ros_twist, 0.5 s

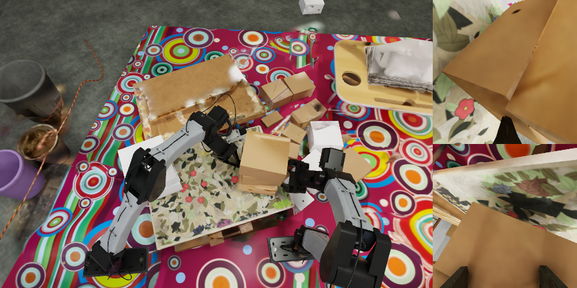R 241 -273 92, 43 59 -68, -90 22 -38, 64. L 290 -126 88, -49 -64 -60, -49 -37 79, 0. Camera -45 -33 933, 45 -2 -89, -7 -100 -1

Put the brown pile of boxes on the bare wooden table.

right_twist: {linear: {x: 0.003, y: 0.000, z: 0.002}, angular: {x: 0.00, y: -0.01, z: 0.00}}
right_gripper: {position: 0.064}
left_twist: {linear: {x: 0.006, y: 0.003, z: -0.006}, angular: {x: 0.02, y: 0.00, z: 0.02}}
left_gripper: {position: 0.000}
